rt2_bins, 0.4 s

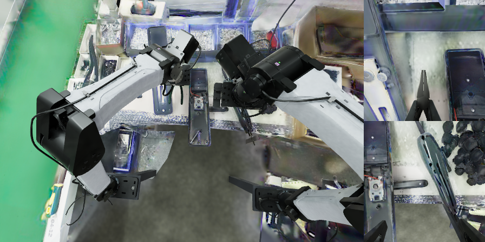R 302 -98 153, 20 -1 -98, 0 -100 1, 94. L 412 93 75, 37 -1 -93, 1 -100 1, 16. Camera 106 28 639, 24 6 -97, 8 -100 -4

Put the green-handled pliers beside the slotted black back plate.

0 128 128 128 128 128 128 1 128 128 128 130 129 129 255
